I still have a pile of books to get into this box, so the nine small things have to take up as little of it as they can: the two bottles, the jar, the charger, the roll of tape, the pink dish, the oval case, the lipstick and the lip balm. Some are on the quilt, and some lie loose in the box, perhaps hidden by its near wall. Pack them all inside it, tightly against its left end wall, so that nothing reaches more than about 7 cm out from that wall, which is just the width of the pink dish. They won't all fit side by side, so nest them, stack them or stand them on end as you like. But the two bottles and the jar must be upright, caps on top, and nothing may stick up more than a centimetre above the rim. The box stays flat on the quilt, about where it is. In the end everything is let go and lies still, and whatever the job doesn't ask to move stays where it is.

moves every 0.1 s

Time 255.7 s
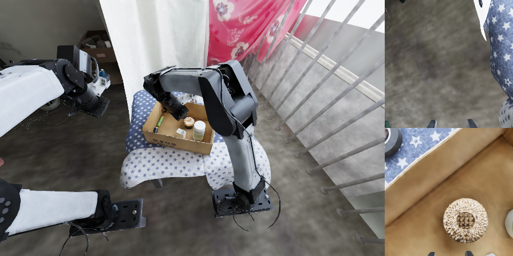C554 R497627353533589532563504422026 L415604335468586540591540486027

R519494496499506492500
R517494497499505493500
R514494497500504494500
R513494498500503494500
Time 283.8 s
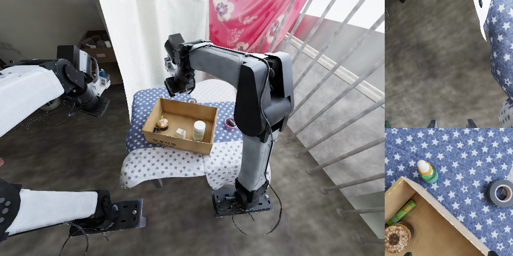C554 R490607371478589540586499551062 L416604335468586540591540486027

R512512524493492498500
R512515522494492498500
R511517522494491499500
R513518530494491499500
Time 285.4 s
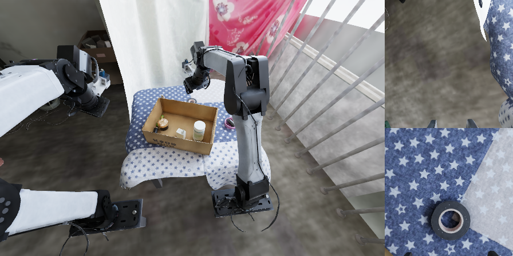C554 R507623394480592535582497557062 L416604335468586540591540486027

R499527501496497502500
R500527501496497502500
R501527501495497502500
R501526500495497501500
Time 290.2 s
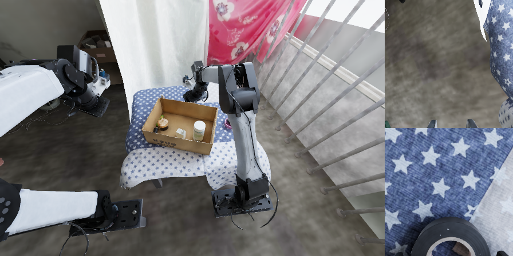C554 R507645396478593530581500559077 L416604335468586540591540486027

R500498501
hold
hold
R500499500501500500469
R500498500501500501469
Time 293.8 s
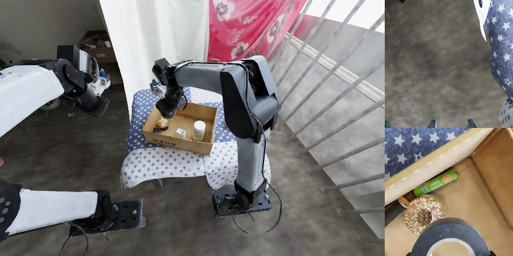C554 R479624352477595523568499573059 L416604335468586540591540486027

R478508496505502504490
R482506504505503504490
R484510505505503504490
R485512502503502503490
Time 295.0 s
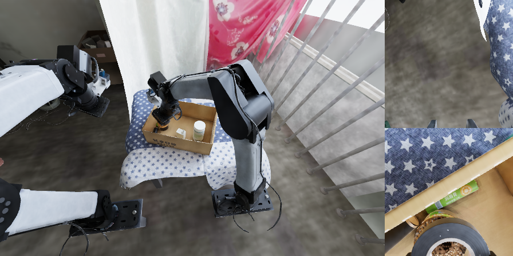C554 R474633351474593526569499572059 L416604335468586540591540486027

R490506499
R490503499
R490502499
R491503498
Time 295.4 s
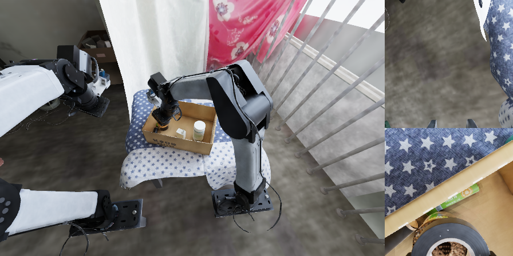C554 R473634352473593527569499572059 L416604335468586540591540486027

R491503498
R492502499
R495501500
R497500501
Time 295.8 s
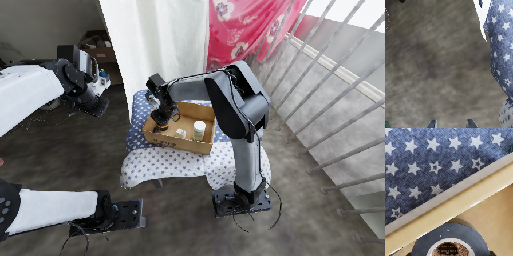C554 R472634351473593526568499573059 L416604335468586540591540486027

R497500501
R498499501
R498499501
R498500501
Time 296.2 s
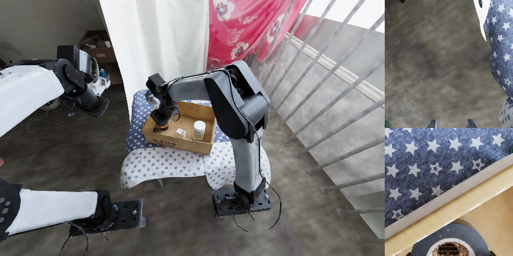C554 R472634351472592526569500573059 L416604335468586540591540486027

hold
hold
hold
R500500500500500500521
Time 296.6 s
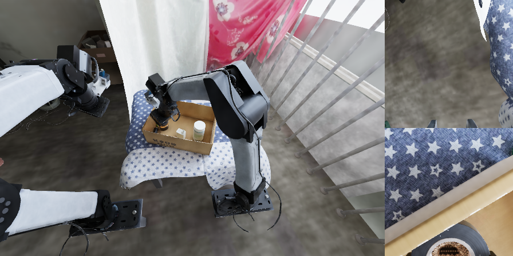C554 R471634351472592526569500573059 L416604335468586540591540486027

R500500500500500500521
R501499500500500500515
R501497500
R501496500
R501497500
R501496500
R501497500
R503494501
R505491502500501500500
R509481499500503501500
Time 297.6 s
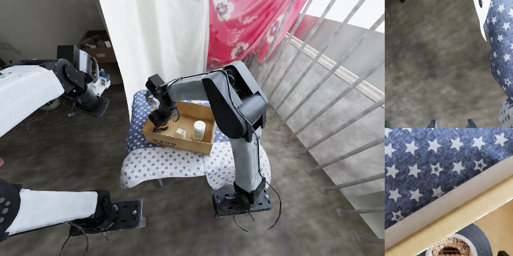C554 R471635351473593526569500573078 L416604335468586540591540486027

R511471497501504501500
R511464495500510502500
R511463495499516502500
R513471495497522501500
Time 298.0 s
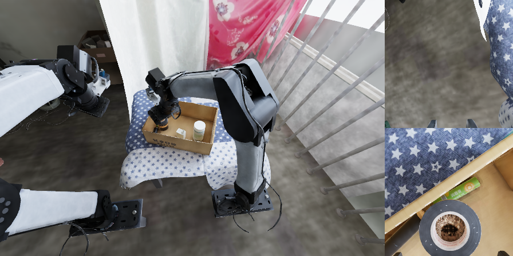C554 R473628350472592526573502568078 L416604335468586540591540486027

R516478495496525499500
R517482493496527498500
R517483492496527498500
R518482493496528499500
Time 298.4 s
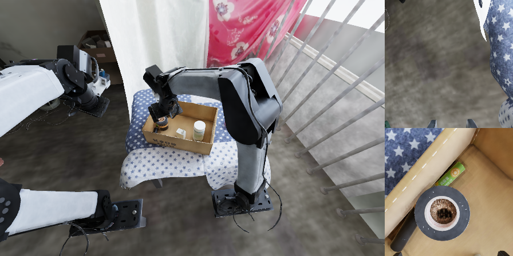C554 R476624347480594527588505547078 L416604335468586540591540486027

R518482494497528499500
R519483494497528498500
R518484493497528498500
R518486492497528498500
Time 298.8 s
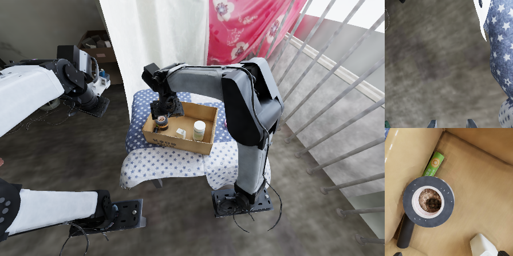C554 R480622345488596526597507522078 L416604335468586540591540486027

R519487491497528498500
R520488490497528498500
R520488490497528498500
R522490490497528497500
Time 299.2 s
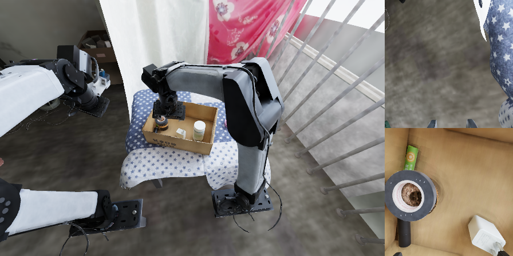C554 R483621342495597522600506496078 L416604335468586540591540486027

R523492489497528496500
R525495487496529496500
R525496487496528496500
R521495490498521497500
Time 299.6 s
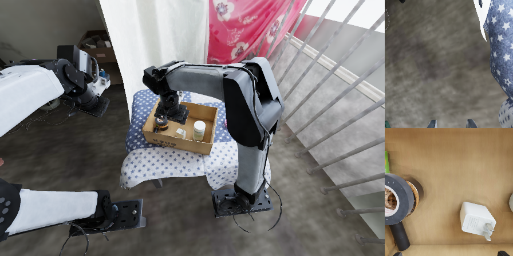C554 R487622339501598518595504471078 L416604335468586540591540486027

R520499491499515496500
R519502492500511496500
R519506492499509495500
R517506493500507495500
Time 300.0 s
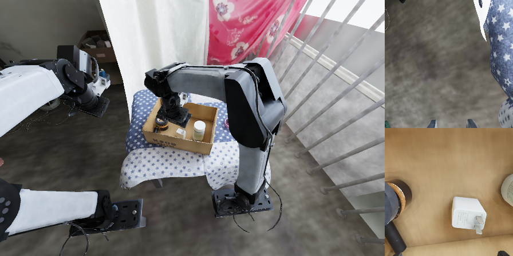C554 R489623336503599515592503461078 L416604335468586540591540486027

R515505495500506496500
R515505495501506496500
R514504496501505496500
R513502497501504496500
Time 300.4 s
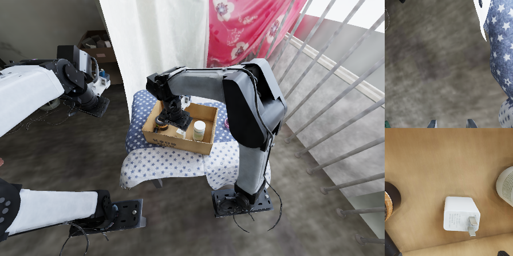C554 R491626335505599514590501456078 L416604335468586540591540486027

R512499499502503497500
R511498499502502497500
R512497499502502496500
R511496499502501496500
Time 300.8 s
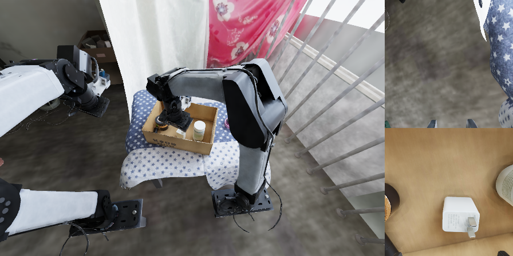C554 R491626335505599514589502455078 L416604335468586540591540486027

R511496499502501496500
R510497499501501496500
R508499499500501497500
R506501499
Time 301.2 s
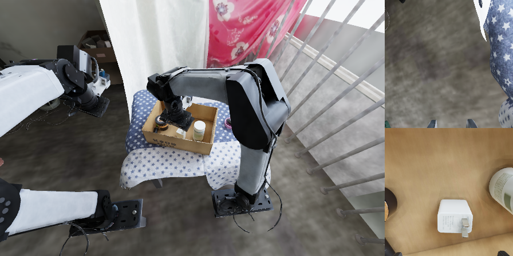C554 R492625335507599516589501454078 L416604335468586540591540486027

R504501499
R502501499
hold
hold
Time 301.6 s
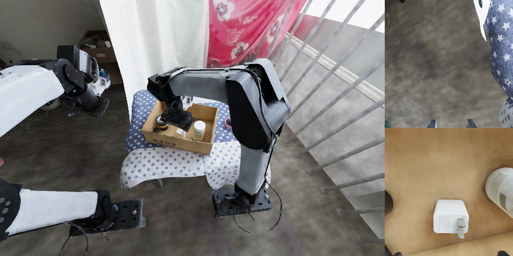C554 R493625334508599515589499454078 L416604335468586540591540486027

hold
R501511500499501500474
R502520500499502499474
R502525500499503499486
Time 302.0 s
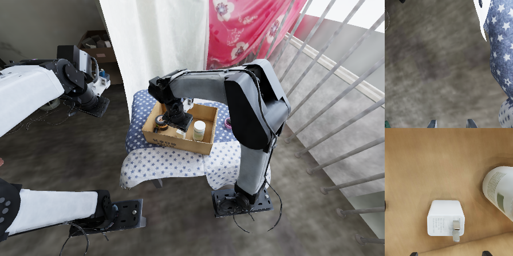C554 R494628333510599514589498454053 L416604335468586540591540486027

R499520503
R497519506
R497520507
R499523506500501500500
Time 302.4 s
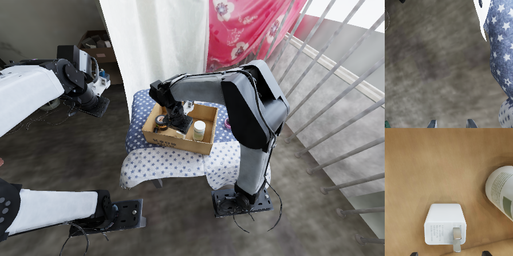C554 R494631333509599514588499453053 L416604335468586540591540486027

R500522506
R499520506
R498519507501501501500
R499519506
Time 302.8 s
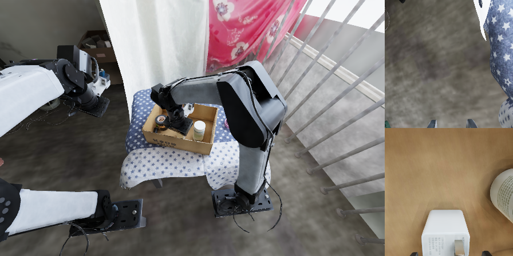C554 R494635334509599515588499452053 L416604335468586540591540486027

R500519505
R499515505
R498512505
R499511504
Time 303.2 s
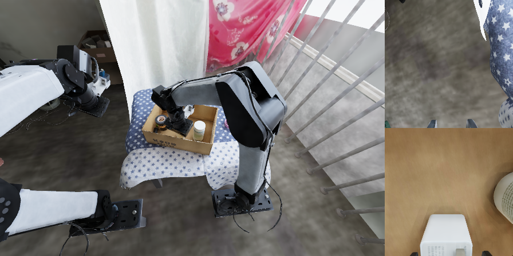C554 R494636334508598516588501452053 L416604335468586540591540486027

R500511503
R500511503
R500511503
R501509502
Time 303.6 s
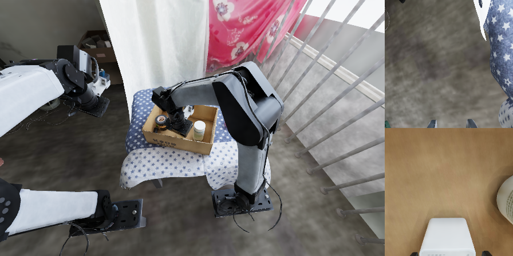C554 R494638335509598515588500452053 L416604335468586540591540486027

R500505502
hold
hold
hold
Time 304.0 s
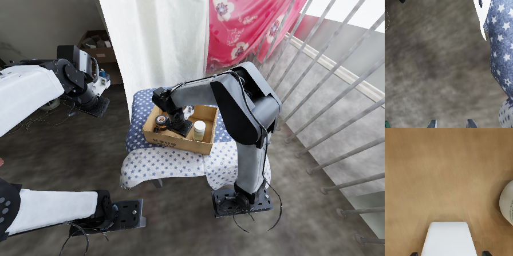C554 R494639335509598515587500451053 L416604335468586540591540486027

hold
R500500499500500500474
R500500499500500500474
R500500499500500500486
